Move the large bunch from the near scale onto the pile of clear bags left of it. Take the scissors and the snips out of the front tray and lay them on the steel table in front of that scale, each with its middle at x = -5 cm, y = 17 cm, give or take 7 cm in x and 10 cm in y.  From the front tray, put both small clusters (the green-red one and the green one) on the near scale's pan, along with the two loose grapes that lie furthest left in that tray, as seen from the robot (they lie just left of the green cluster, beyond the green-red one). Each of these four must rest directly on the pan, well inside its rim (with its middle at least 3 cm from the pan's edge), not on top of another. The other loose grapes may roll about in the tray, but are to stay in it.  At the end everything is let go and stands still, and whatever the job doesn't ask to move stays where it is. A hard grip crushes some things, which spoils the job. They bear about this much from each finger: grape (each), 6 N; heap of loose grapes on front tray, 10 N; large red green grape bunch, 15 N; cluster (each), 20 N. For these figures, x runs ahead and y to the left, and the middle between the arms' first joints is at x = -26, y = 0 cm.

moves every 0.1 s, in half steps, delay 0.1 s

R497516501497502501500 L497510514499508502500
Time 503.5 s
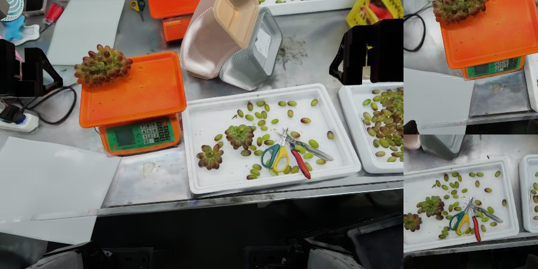C564 R555567308501587549600500498093 L427570308500588547600501498093

R496532500495506502500 L492522527499516502500
R492558498489512503491 L486538551500526504500
R488568498486514504491 L481550569500536504500
R489548499492512502495 L486538560503532504500
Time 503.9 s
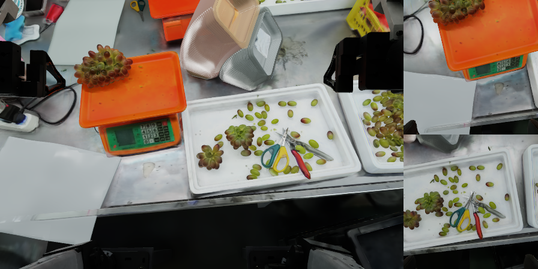C564 R554576307501591542600501495085 L425575313502590544599502490093

R492550502494516503492 L487534561506534506500
R491558504492518502492 L489532562509538505500
R488568501489518503500 L486534563507538504500
R487574502487518502491 L483542570504540505500
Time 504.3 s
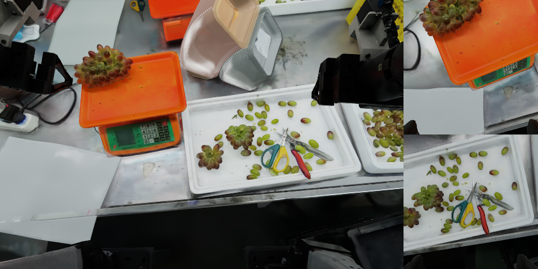C564 R552586306501594535599503489077 L422582321507590543597504475093

R489576503489520503491 L484542571504540505500
R489578503487520502500 L487534570506540506500
R488580505486522504492 L484526571511540506500
R489584508485522503492 L483524573511542506500
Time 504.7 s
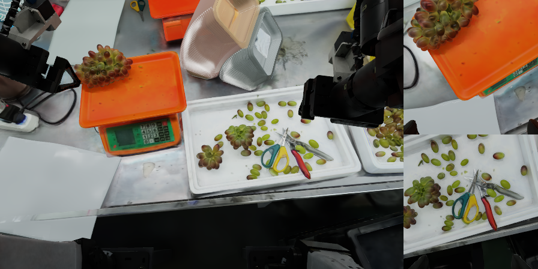C564 R550599306502596527598503481065 L420591330513592538591505458093

R487582507485522503495 L483524570512540504500
R488586505485520503491 L482528572510542503500
R486586504485520503491 L485532569507542504500
R487584502485520503495 L484530567507540504500
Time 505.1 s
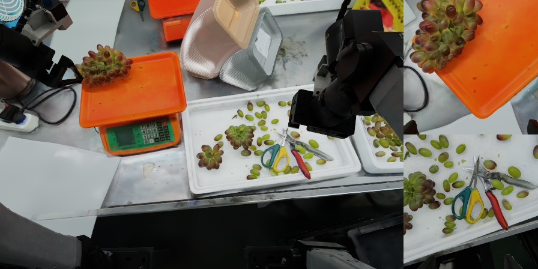C564 R548613306502598518596503472052 L417597341517592536581508442093

R487584502485520503492 L487534566505542503500
R487586502485520503492 L486536563505542503500
R488582501485520503500 L487536557504540502500
R487572500486518501491 L489536546500536500500
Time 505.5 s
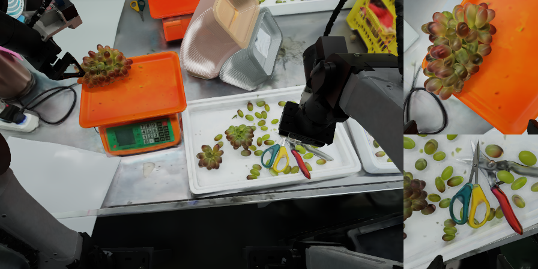C564 R546625306501600509593502464045 L414603351520592535571511430093

R487558500490514501491 L493532537498534499500
R489546499492512502495 L495526531499530497500
R491540495492510502500 L498524520497524496500
R492532493490508501500 L501518510496520495500
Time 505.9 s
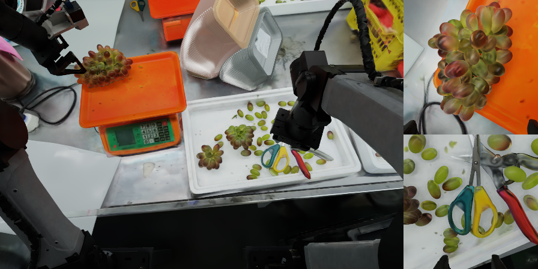C564 R545634307501600505591501458036 L411608359522592532559514421093

R491528491490506501500 L501516507497516494500
R491524488490506501500 L502514505497514494500
R491524488492504502500 L503516504497512494500
R490524485490504501500 L502518505497512494500
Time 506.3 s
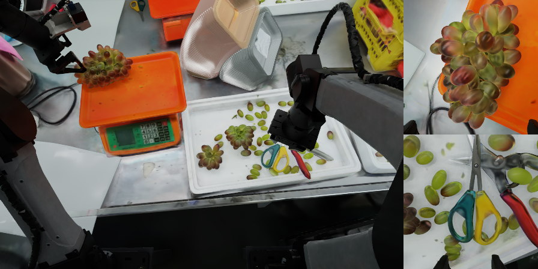C564 R544638308501600504589501454036 L411610362523592531553514416093

R491524484489504503500 L502518505497512494500
R491524484489504503500 L502516505497510494500
R491518484490502501500 L503514499495508493500
R493514483492502502500 L506510494495506493500
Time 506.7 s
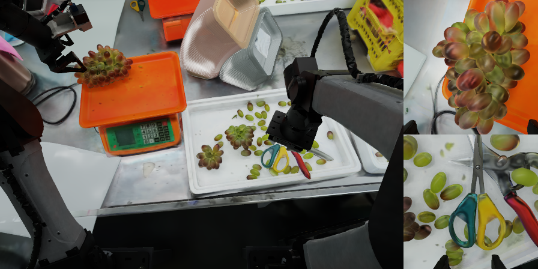C564 R544640308500600502588501453036 L410612364524592530549515414093

R493510483492500502500 L505506491495504493500
R493508483492500502500 L506506489496502491500
R493508483492500502500 L506506494498502492500
R495508484493500501500 L506506494498502492500
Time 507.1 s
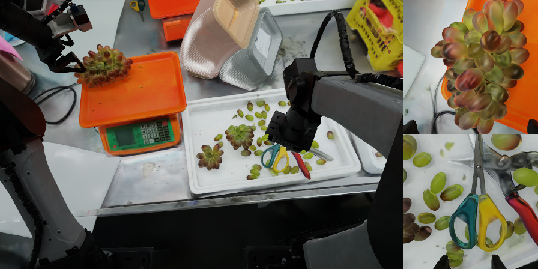C564 R544640308500600502588501453036 L410612364525593529548514414093

R495508484493500501500 L504508493497502494500
R496506486493500501500 L503508495497502494500
R497502489 L503506499
R499500493
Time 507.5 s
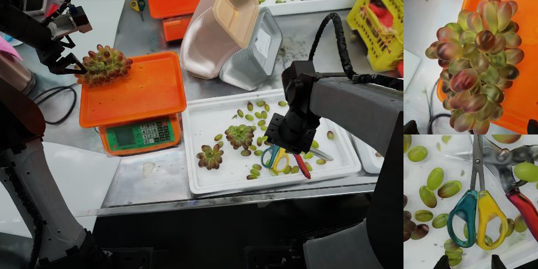C564 R543642306500600500588500453036 L410613363528592527548511413093

L502496501
L500494500
L500494500
L500494500
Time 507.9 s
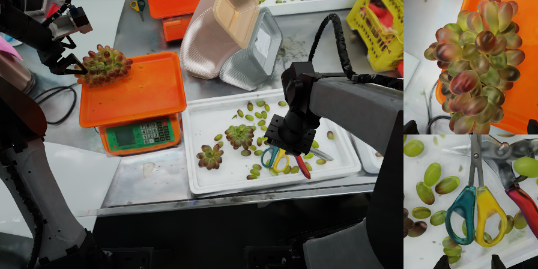C564 R543642306500600498588500453036 L411614363528592527548511413093

L500494500
L500494500
L500496500
L500496500
L500496500
L501496498
L501496498
L501496498
L501496498
L501496498
L500496500
L500494500
L500492500
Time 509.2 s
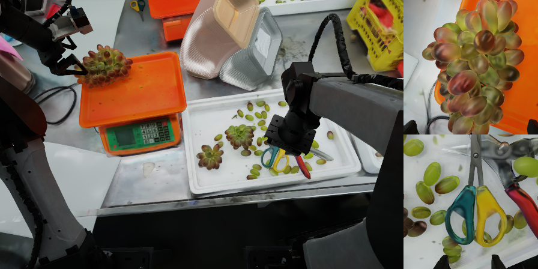C564 R543642306500600498588500453036 L411614363529592527548510413093

R500502500 L500500500
R500506496 L503506499
R501510494 L503510499503500504500
R500514491 L502512505504500505500
R501516489 L501512510507500504500
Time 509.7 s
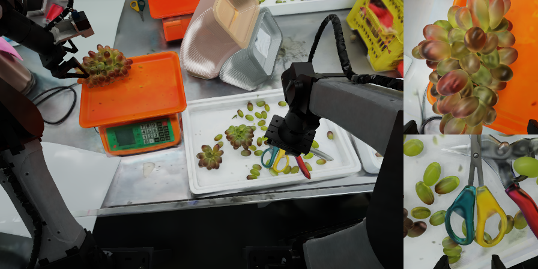C564 R543642305500600498588500453036 L411616361529592525548508413093

R503514490 L498510512507498504500
R501514494 L499512515506498506500
R503514495 L499510518506498506500
R503516495 L499512518504498505500
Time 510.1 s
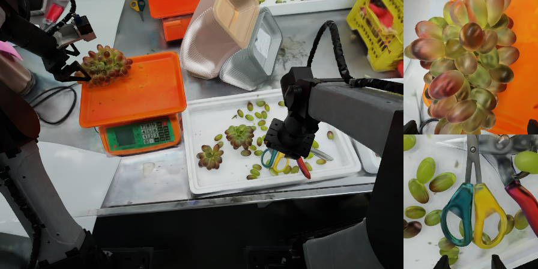C564 R543644304500600498588499453036 L411618361529592526548510413093

R503518495 L503514515
R502520496 L506516515
R502522496 L507520513
R503524495 L506520515
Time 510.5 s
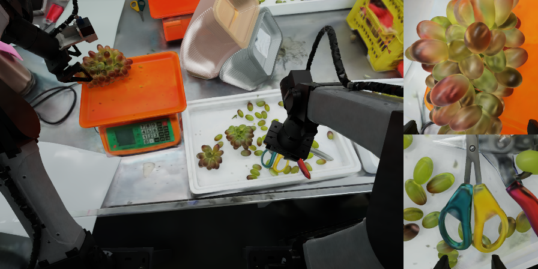C564 R543645304500600499588500453036 L411620362528592527548510413093

R503522495 L504516514
R503522495 L504518514
R502522496 L505522512
R503524495 L506520515
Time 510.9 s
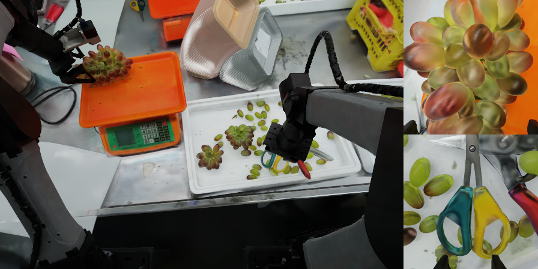C564 R543648304500600499588500453036 L412622363528592527548511413093

R503524495 L508522515
R503524495 L508524515
R502524496 L507528513
R503524495 L507530513
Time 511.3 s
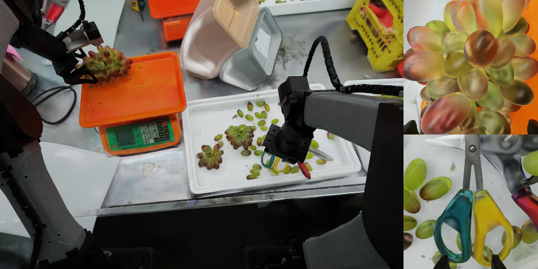C564 R543650303500600499588500453036 L413624364528592528548512413093

R502522496 L505528512
R503522495 L504526514
R502522496 L506528515
R503522495 L507534513
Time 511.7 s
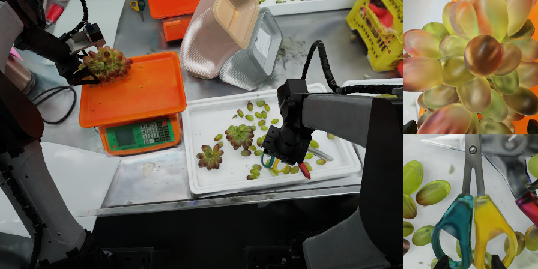C564 R543652304500600499588500453036 L414625365528592528548512413093

R503524495 L507538513
R503524495 L508542511
R503522495 L505540512
R503516495 L504540509
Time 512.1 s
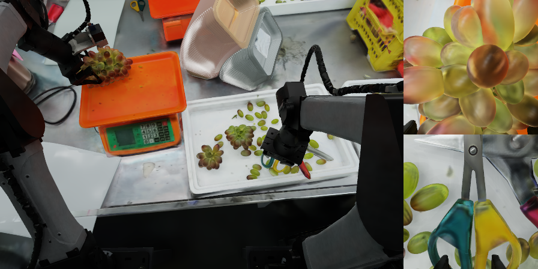C564 R543654304500600499588500453036 L414626365528592529548513413093

R503512495 L502536508
R504510493 L503536506
R502510492 L503536504
R503510490 L504536502
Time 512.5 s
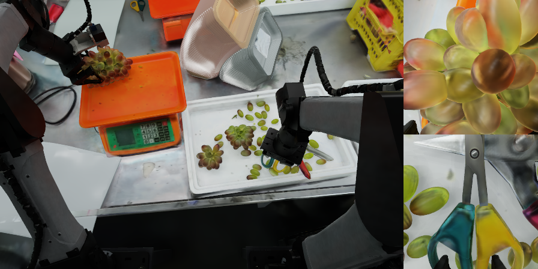C564 R543655304500600500588500453036 L415627366527592530548514413093

R502508492 L502532501
R502504496 L500520500
L498504499
L499494502
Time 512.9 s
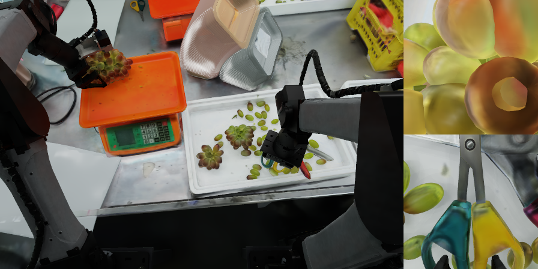C564 R543656303500600499588500453036 L415632366527593527548511413093

L500492500
L500492500
L500494500
L500494500
L500494500
L500494500
L500494500
L500494500
L500494500
L500494500
L500494500
L500494500
L500494500
L499494502
L499494502
L499492502
L499492502
L504492505
L508492507
L511494508
L515492510
L517492511
L516492513
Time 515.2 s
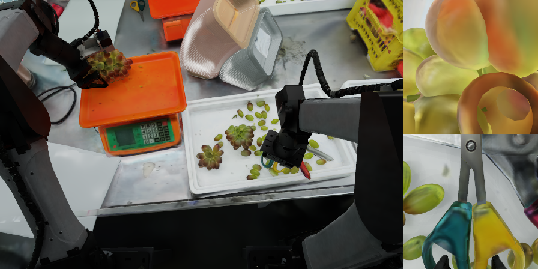C564 R543656303500600499588500453036 L416632366527593527548511413093

L509494512503500499495
L506496510502498501495
L503498506
L502498505
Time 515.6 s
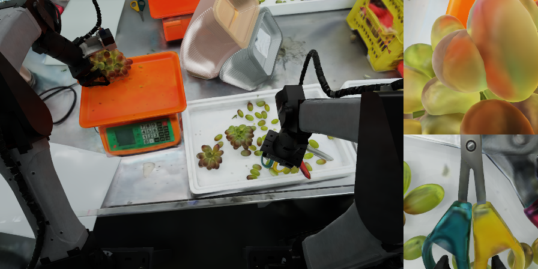C564 R543656303500600499588500453036 L417631367527592527548512413090

L502498505
L502498505
L502498505
L502498505
L502500505
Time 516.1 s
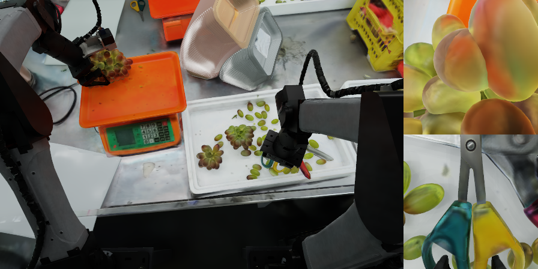C564 R543656303500600499588500453036 L417631367526593527549511413089

L502500505
L503500504
L503502504
L503502504
L503502504
L503502504
L503502504
L503502504
L503502504
L503502504
L503502504
L503502504
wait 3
R500500500500500500483 L501502503501502498492
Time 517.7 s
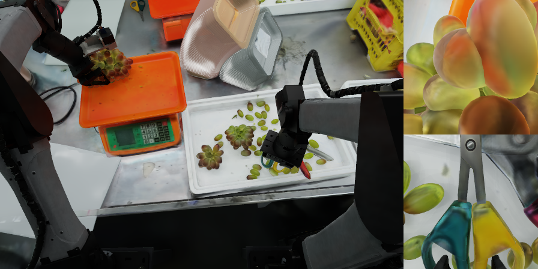C564 R543656303500600499588500453036 L417631368526593527549512413089

R500500500500500500483 L501502503501502498492
R500500500500500500491 L500502500501502498494
R500500500500500500495
R500500500500500500495
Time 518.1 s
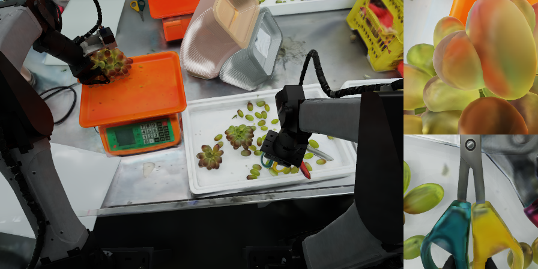C564 R543656303500600499588500453024 L418631368526592528548512413085

R500500500500500500495
R500500500500500500505
hold
hold
hold
hold
L499502497
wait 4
R500486500 L499494497
R500472500 L499488497
R500446500 L499476497
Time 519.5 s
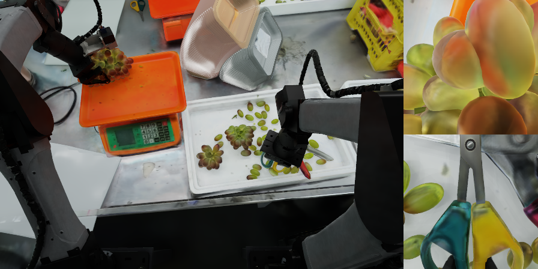C564 R543656302500600497588499453024 L418631368527592528548513413085

R500426504 L502466496
R500430509 L502464496
R500436504 L500458496502498501500
R500448496 L500454496
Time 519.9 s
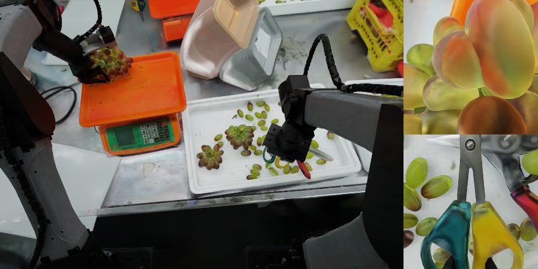C564 R543647304500600499588500453024 L418630368527592527548511413085

R501452494 L499450497
R500452500 L499446497
R501458503 L498446499
R501464503 L497450501
